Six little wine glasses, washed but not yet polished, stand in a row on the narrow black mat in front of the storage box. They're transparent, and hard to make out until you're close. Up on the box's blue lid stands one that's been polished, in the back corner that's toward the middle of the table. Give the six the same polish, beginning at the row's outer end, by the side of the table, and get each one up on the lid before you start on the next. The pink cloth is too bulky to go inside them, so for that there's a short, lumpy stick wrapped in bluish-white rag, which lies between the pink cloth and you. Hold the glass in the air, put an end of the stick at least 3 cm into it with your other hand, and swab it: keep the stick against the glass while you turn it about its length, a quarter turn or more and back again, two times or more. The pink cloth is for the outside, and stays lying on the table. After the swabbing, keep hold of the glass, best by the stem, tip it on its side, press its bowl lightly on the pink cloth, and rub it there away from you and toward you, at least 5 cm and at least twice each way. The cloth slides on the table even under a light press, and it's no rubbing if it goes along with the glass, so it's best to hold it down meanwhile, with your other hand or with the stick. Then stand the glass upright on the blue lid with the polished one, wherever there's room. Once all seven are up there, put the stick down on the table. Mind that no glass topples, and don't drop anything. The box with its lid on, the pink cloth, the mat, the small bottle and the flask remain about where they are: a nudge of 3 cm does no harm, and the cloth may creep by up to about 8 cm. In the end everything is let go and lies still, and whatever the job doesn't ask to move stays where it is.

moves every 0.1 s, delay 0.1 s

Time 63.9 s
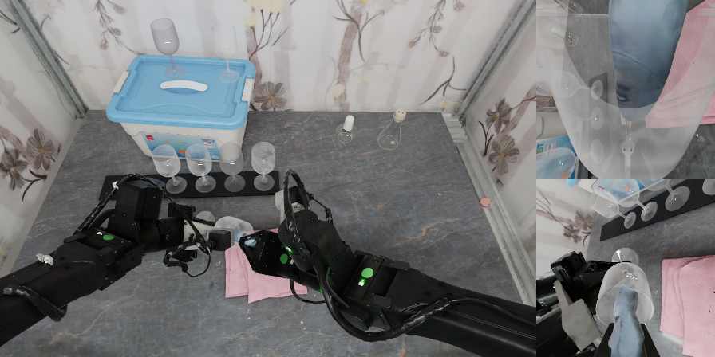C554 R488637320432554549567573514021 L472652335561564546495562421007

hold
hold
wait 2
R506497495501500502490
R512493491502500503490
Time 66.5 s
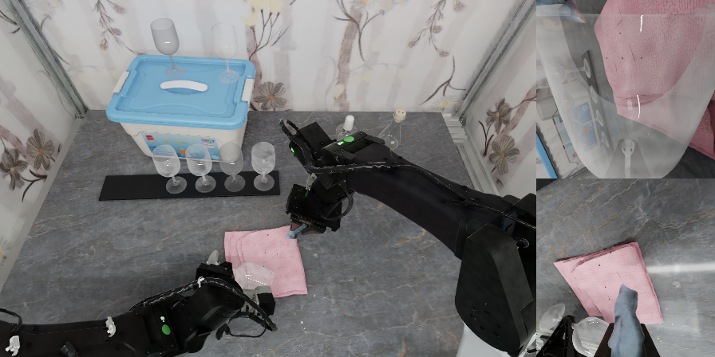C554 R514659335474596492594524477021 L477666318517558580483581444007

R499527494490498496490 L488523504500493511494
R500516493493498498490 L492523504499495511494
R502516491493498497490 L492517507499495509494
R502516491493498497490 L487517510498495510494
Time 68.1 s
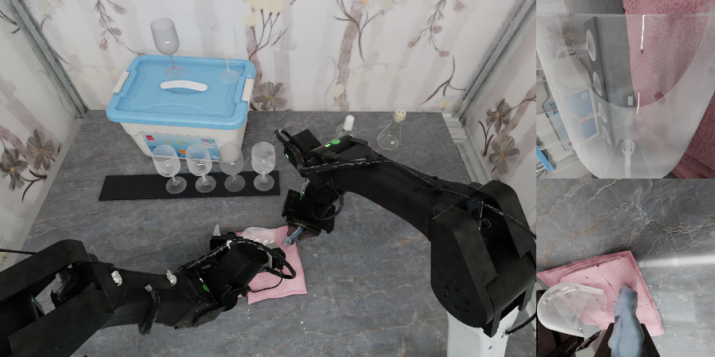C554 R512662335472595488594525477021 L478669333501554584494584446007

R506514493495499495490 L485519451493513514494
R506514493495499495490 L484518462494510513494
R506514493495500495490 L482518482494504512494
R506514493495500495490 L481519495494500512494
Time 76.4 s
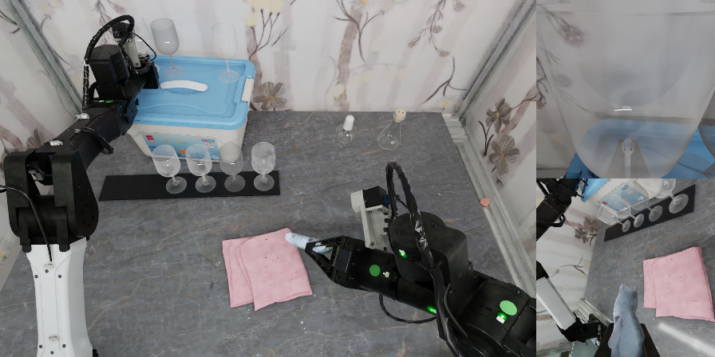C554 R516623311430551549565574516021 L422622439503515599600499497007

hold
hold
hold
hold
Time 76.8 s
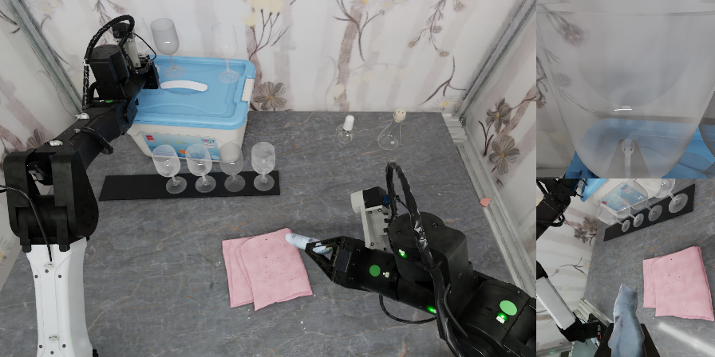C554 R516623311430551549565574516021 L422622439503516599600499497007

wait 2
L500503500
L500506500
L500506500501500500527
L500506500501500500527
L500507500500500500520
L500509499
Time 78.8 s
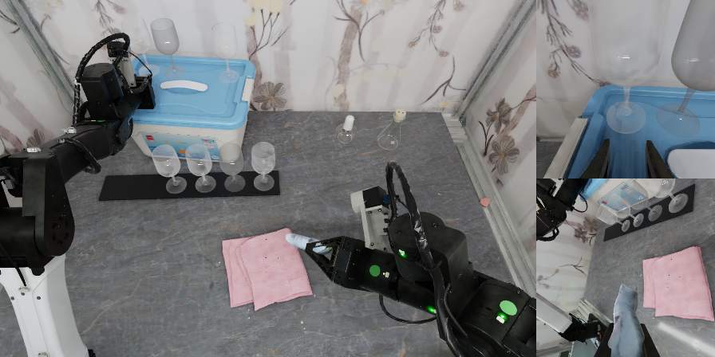C554 R516623311430551549565574516021 L422625421503522597600499498032

L503450408507506500500
L507459404507509500500
L511474402505512501500
L514486403502513501500
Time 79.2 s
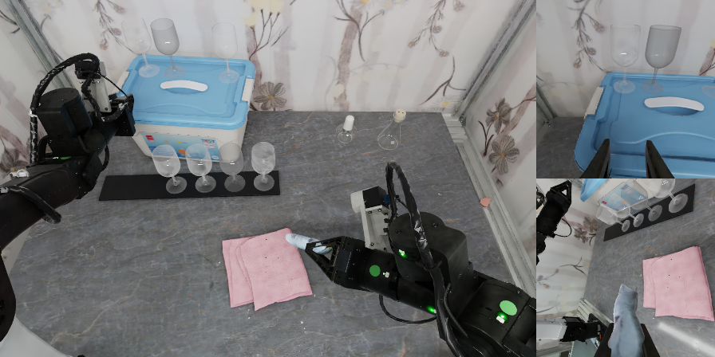C554 R516623311430551549565574516021 L422615386508521598600497493032

L517507412501516502500
L518528418499518503500
L516552444496518503500
L515561466497517503500
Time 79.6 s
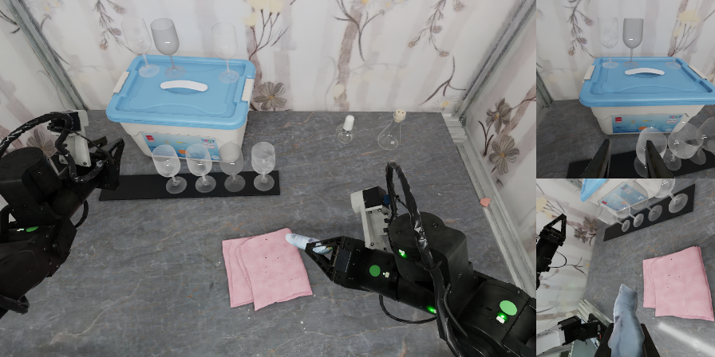C554 R516623311430551549565574516021 L424620361519521596598497482032

L513554488500516502500
L511546497503514502500
L510534505507512502500
L510526509510511503500
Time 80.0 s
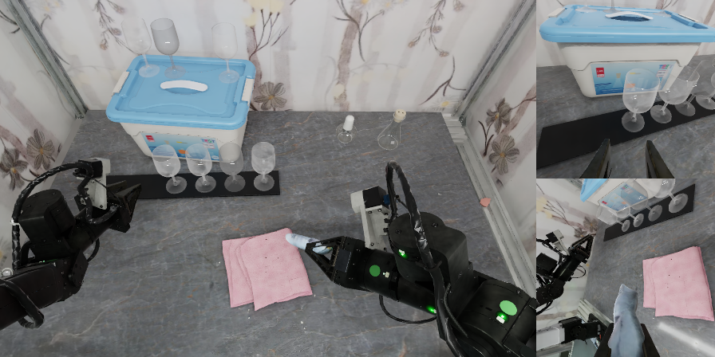C554 R516623311430551549565574516021 L427647355532532589595492469032

L511522514511509502500
L511521518511507502500
L513518522512506501500
L514514527512504500500
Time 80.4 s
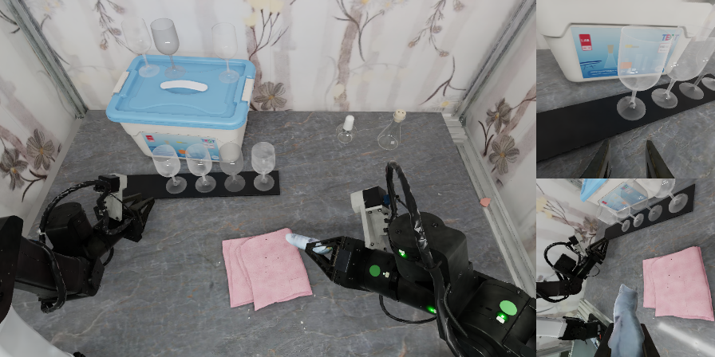C554 R516623311430551549565574516021 L430664358537532587593491464032

L512502528513503500500
L508494524512502499500
L503487516510500499500
L500487510507499500500
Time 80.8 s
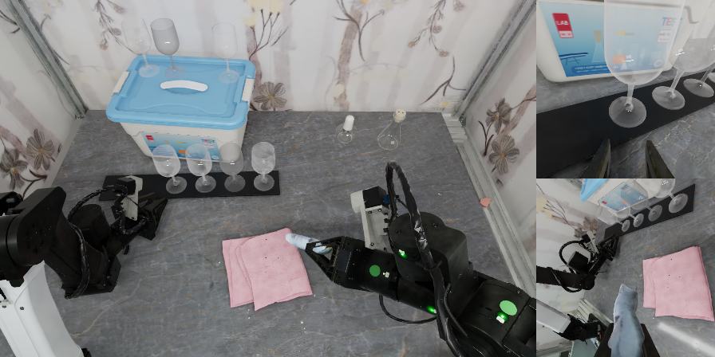C554 R516623311430551549565574516021 L433668365540525588591493460032

L501490506505499500500
L500493504503499500500
L500495504
L500496503
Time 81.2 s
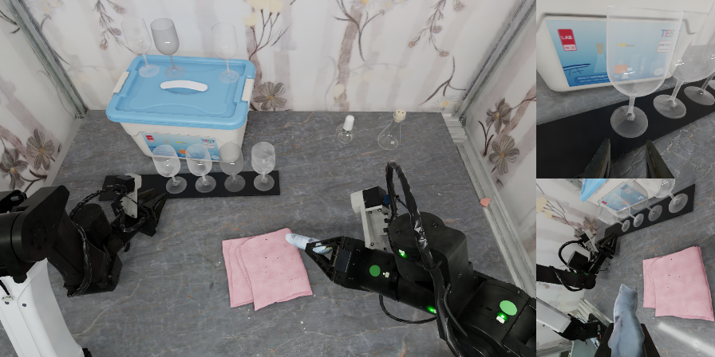C554 R516623311430551549565574516021 L433666365540522589592494460032

L500497503
L500497502
L500498501
hold
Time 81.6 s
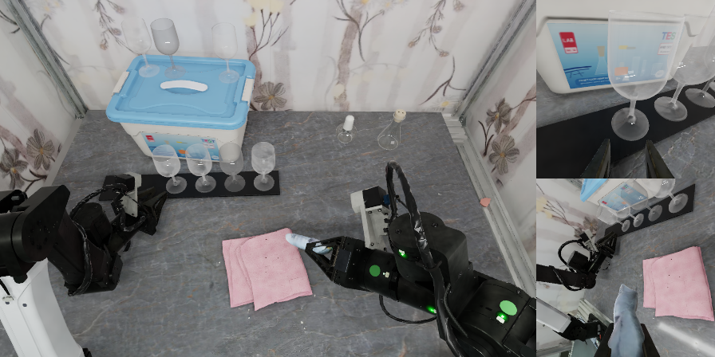C554 R516623311430551549565574516021 L433666366539521589592494461032

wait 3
L503499504501501500500
L505500508502502500500
L510501518503504501500
L514505524503505501500
L516508526503505501500
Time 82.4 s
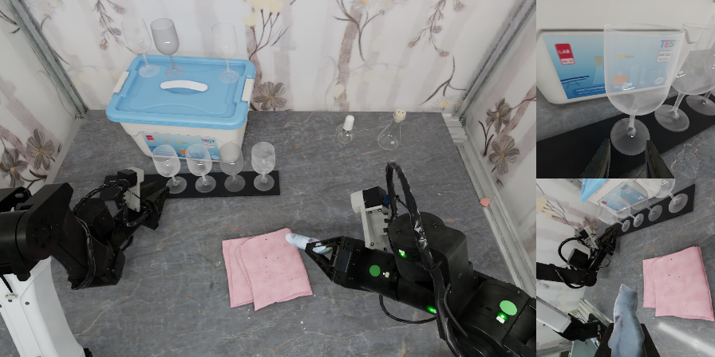C554 R516623311430551549565574516021 L435664370541518589591496459032

L515510523502505500500
L511511516501503500500
L507509511500502500500
L504507505
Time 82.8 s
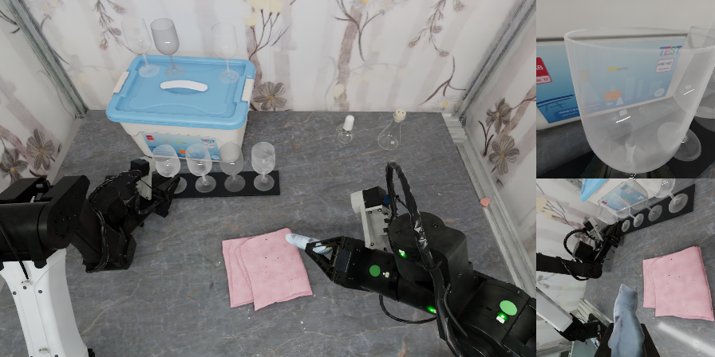C554 R516623311430551549565574516021 L440665378546514588589498454032

L502506502
L500507500
L500508499
L500508499
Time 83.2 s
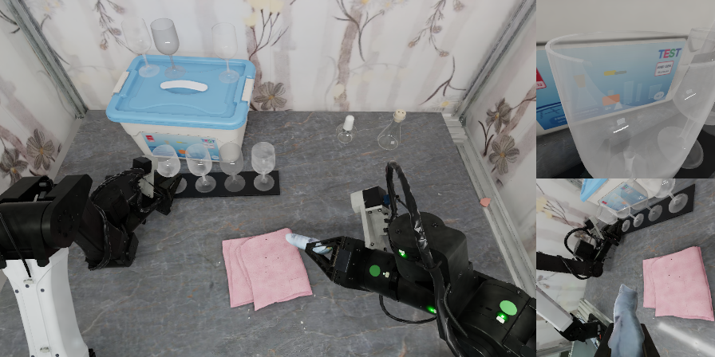C554 R516623311430551549565574516021 L440665379546513588589499454032

L500508499
L500508499
L500505499
L500502500
hold
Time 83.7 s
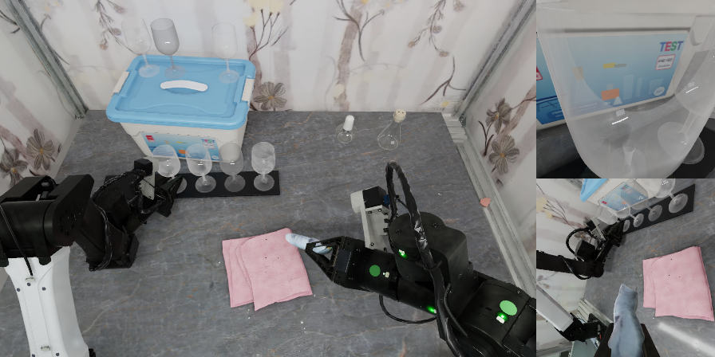C554 R516623311430551549565574516021 L440666379546515588589498454032

hold
L500501500500500500467
L500501500500500500467
L500501500500500500487
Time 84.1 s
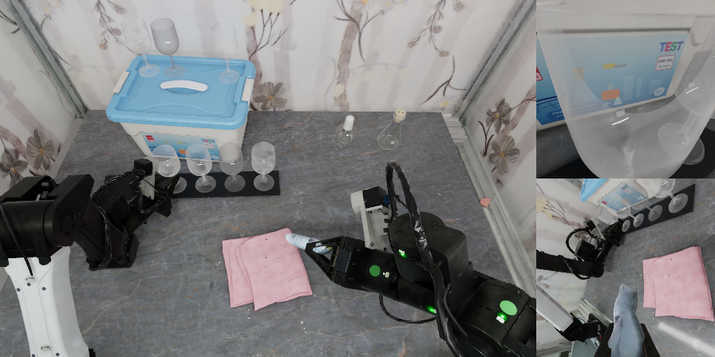C554 R516623311430551549565574516021 L440666379546514588589498454007

L500501500500500500495
L500501500500500500494
L500501499500500500494
L499496498
L498491496499501501494
L494479487499502504494
L492469478498504507494
L491465470499508511494
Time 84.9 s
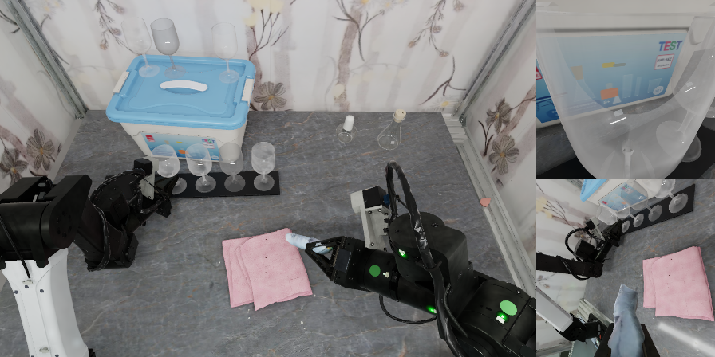C554 R516623311430551549565574516021 L440664376546519587588498453007

L488466468500510515494
L492479465498512517494
L498491462496514518494
R495502501 L505498462496516519494
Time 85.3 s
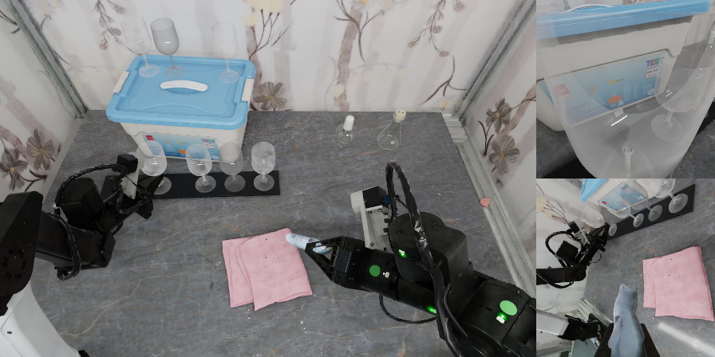C554 R516623311430551549565574516021 L435653368549524584584511448007

R491504502 L508501462496517519494
R482509505 L513503462497518521494
R474510506 L517503461498519522494
R469511509 L527507460500522525494
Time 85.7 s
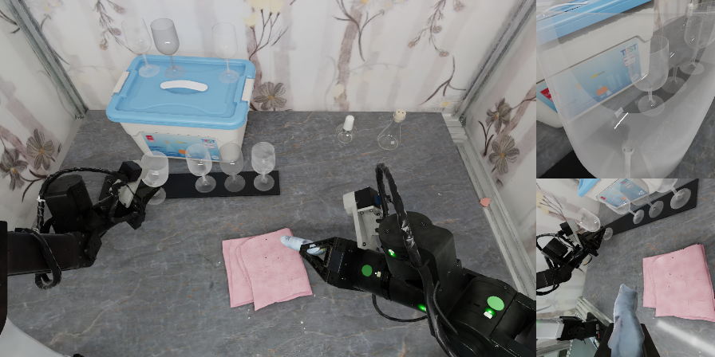C554 R513625311429553547566573516021 L436653361553535577575523438007

R469511511501503502490 L535510459500524528494
R469510513502504503490 L547515456501529533494
R468508513502504504490 L549517454502530537494
R467505513503504505490 L542516459503528536494
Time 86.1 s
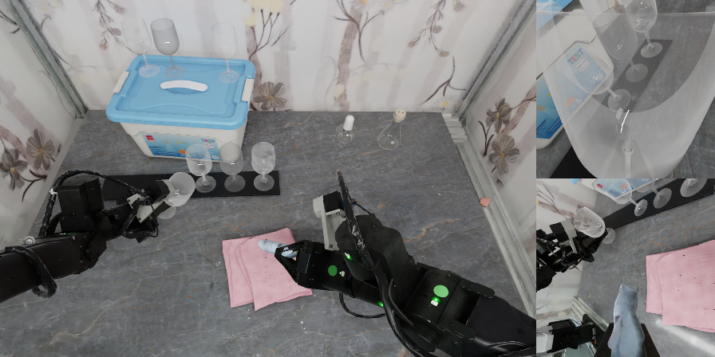C554 R502632313430555545567572517021 L451656348560552561543543421007

R467503513503504505490 L533513465504524534494
R472499512503504505490 L518507477504517526494
R478497511502504505490 L509502486504511520494
R487495508502504504490 L501497494504506512494
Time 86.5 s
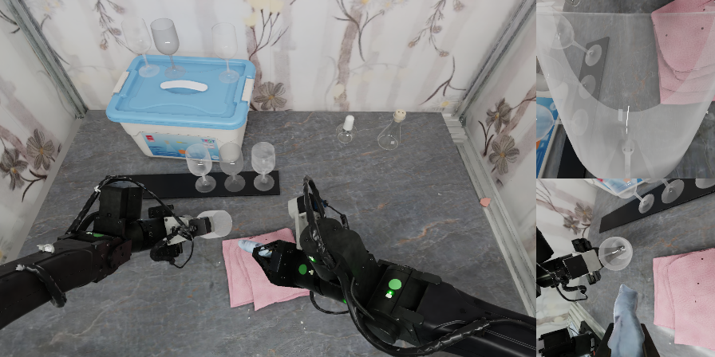C554 R493636316430554546567572517021 L462661338556568548510551415007

R493494506501504504490 L498493498504503507494
R497495503501503503490 L498490501504502503494
R498497503501503502490 L500488501504502501494
R498498502500503502490 L501487502504502500494
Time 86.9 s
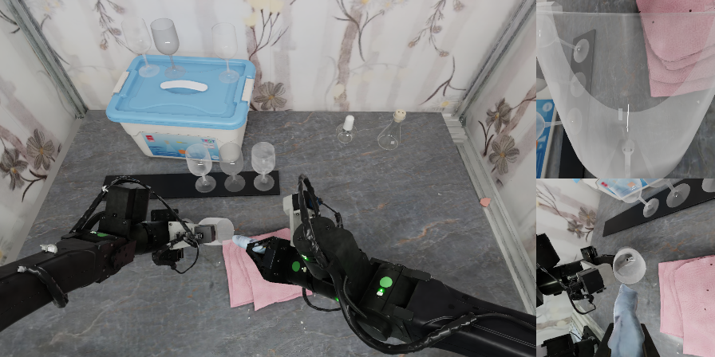C554 R492635317429552547566573517021 L460663337552571547506552415007

R498498502500503502490 L502487502504502499494
R499499501 L502488502503501499494
L502493501
L501498499
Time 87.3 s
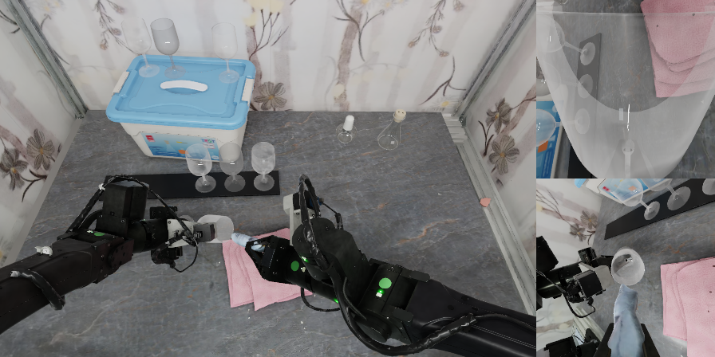C554 R491634317429551549565574516021 L460659338552570549505555417007

R500502500
R500502500
R500502499
hold
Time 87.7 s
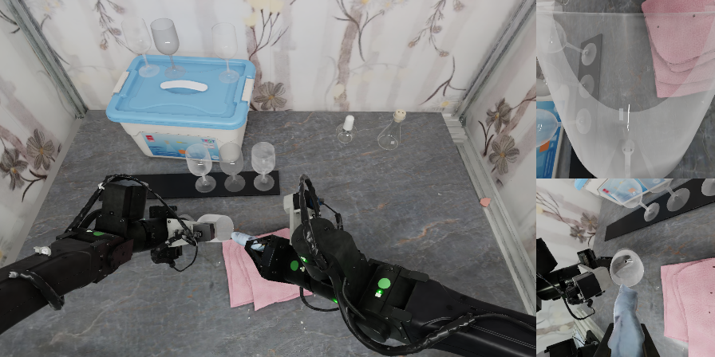C554 R491634317430551550565575515021 L460659338552570549505555417007

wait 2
R501501500 L507497497501503499494
R502501501 L513494496502505499494
R502501501 L521488494504508498494
R502501501 L525484493505509498494
R498503503499500498490 L525482495506508498494
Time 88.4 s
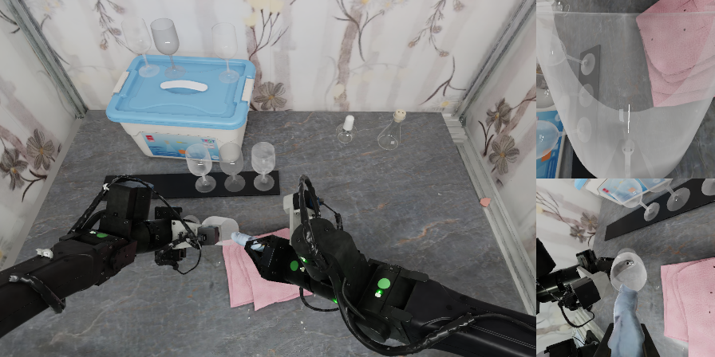C554 R491634317430551550565575515021 L466657336556568547500557418007

R494506506 L524481496506508498494
R492507509499500497490 L516485499504505498494
R493506511499501497490 L510489501503503499494
R500500516500503499490 L505493502
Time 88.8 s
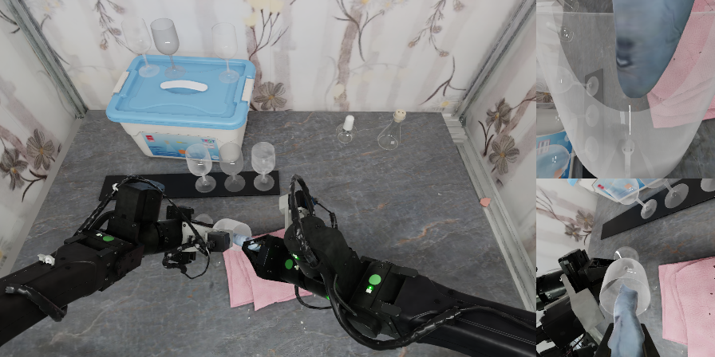C554 R489637319431554549567573514021 L472653334561565546495560420007

R508497521500505500490 L503495502
R513497524500507500490 L501496503
R513498523500506499490 L501496503
R510500516516492486490 L500497503
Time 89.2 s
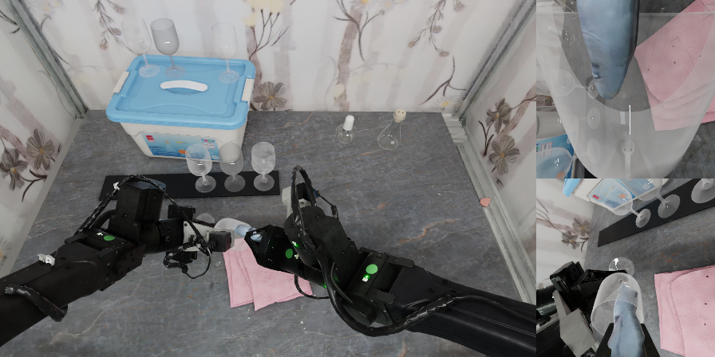C554 R491637323433553551567573511021 L472653334561565545495560420007

R511503514532480473490 L500498502
R513504514546470461490
R515505515553465455490
R515505516556463452490
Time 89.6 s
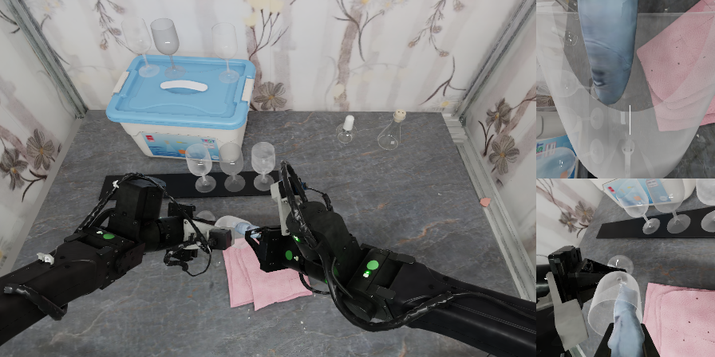C554 R491636324432553551574545551021 L472652335561564546495561421007

R516505517558462451490 L499502499
R516503518559462450490 L499502498
R515501519559462450490 L499503498
R514500519560462450490 L499503498
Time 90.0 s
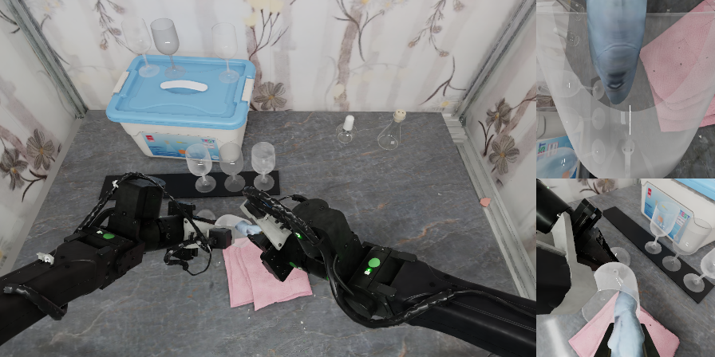C554 R491636325433553552549479585021 L473651335561564547496562421007

R514498520560462450490 L499503498
R513498519544474463490 L499503498
R513498518529486476490 L499503498
R512500515500508499490 L499503498
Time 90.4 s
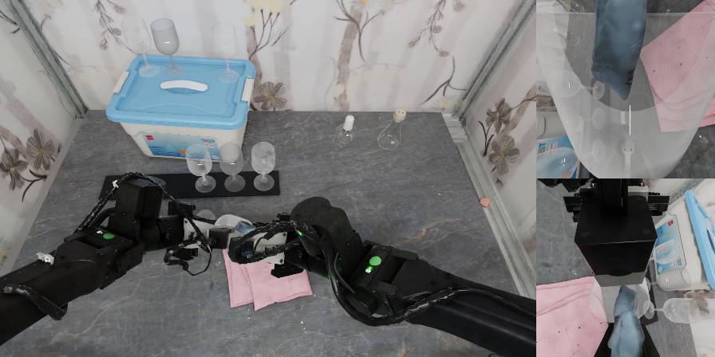C554 R492636325433553553503432573021 L473651335561564547496562421007

R512503513477525518490 L499503498
R511504511460538531490 L500503498
R510505510450545539490 L500502498
R510505509446549542490 L500502499
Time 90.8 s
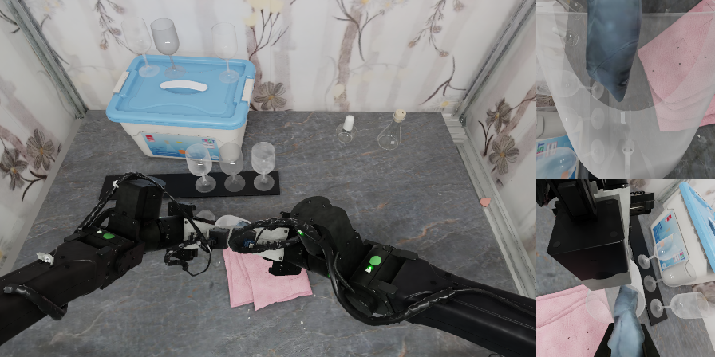C554 R491636325433553552531457585021 L472651335561564546495561421007

R509505508443550543490 L500502499
R508505507442551544490
R507504507441551544490
R507503507441551545490
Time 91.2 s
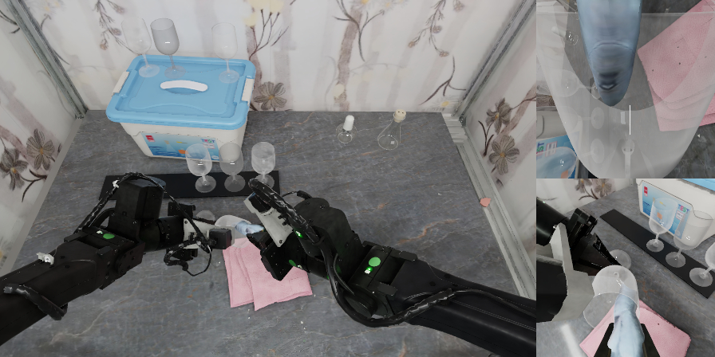C554 R491636325432553550569524568021 L472652335561564546495561421007

R506502508441551545490
R507502509457539532490
R508502510474527519490
R510503511503505495490
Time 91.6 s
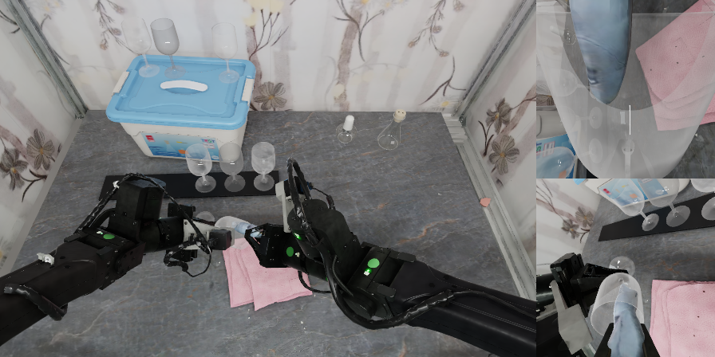C554 R491636324431553550569568524021 L472652335561565546495561421007

R512505512526488477490
R513506513543475464490
R515506515552468456490
R516505516556465453490
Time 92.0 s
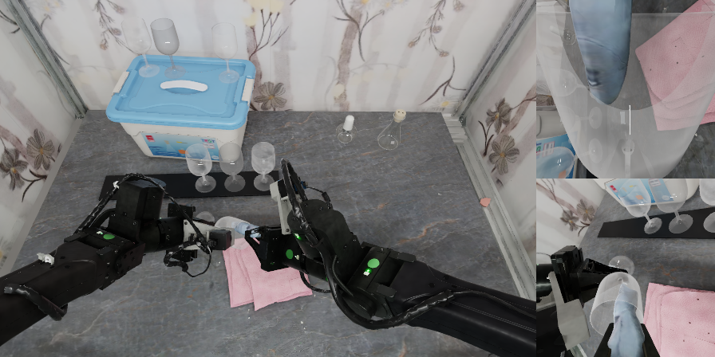C554 R491636324432553550573546551021 L472652335561565546495561421007

R517505517559464451490
R517504519560463450490
R517503519560463450490
R516501520561463450490
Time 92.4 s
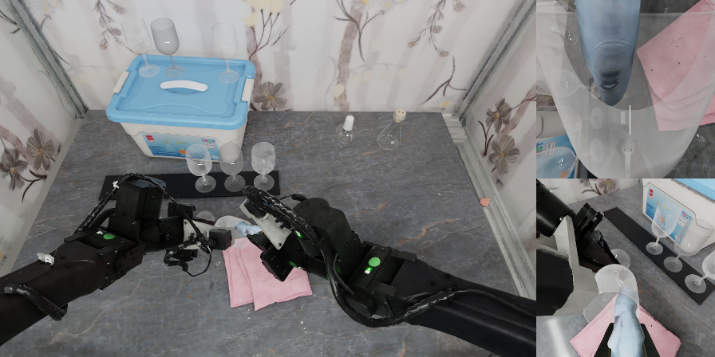C554 R491636325432553551548479585021 L472652335561564546495561421007

R515499520561463450490
R514499518545475462490
R513499517529487476490
R512501515500509499490
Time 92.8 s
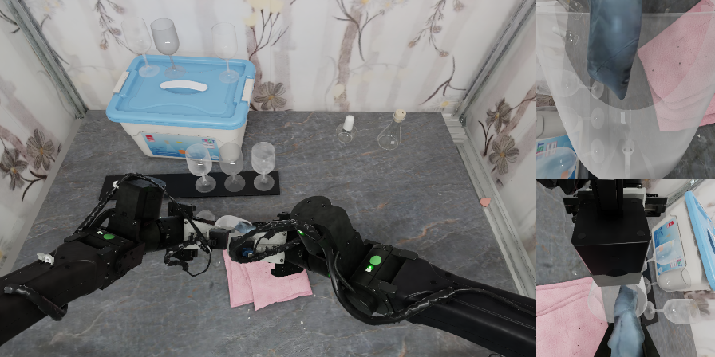C554 R492636325433553552503432573021 L472652335561564547495562421007

R512502513477526517490
R511504511460539531490
R511504510451546538490
R510505509446549541490
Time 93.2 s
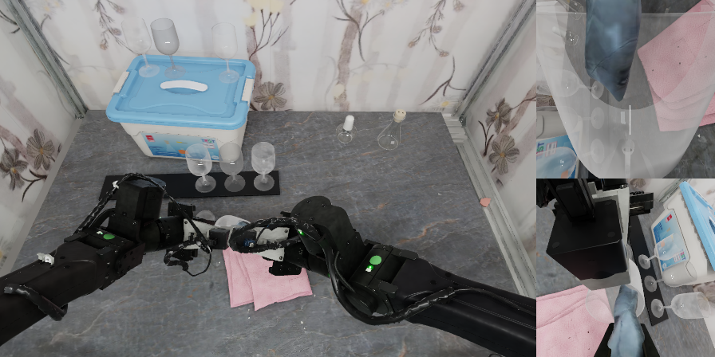C554 R491636325433553551532458585021 L472652335561564547495561421007

R509505508444550543490
R508504507442551544490
R507504507442551544490
R507502508441551545490
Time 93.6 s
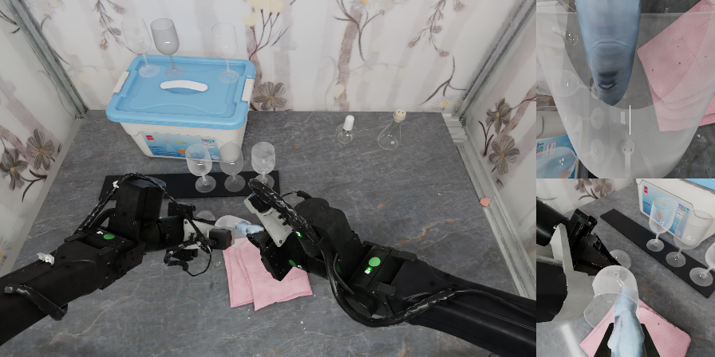C554 R491636325432553550569524568021 L472652335561564546495561421007

R506501508441551545490
R499501496457535531490
R491502484473519518490 L500498501
R493502487487510508490 L500498501
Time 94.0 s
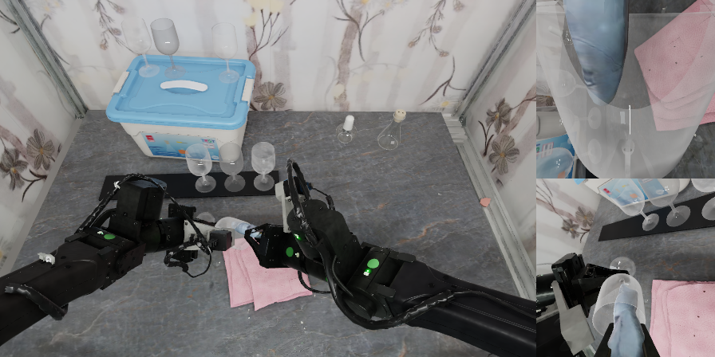C554 R490636323431553550569570521021 L472653334561566545494560420007

R497502491493505504490 L500497502
R502502499496504501490 L500496503
R504502501498503500490 L500496503
R503502500 L500496503
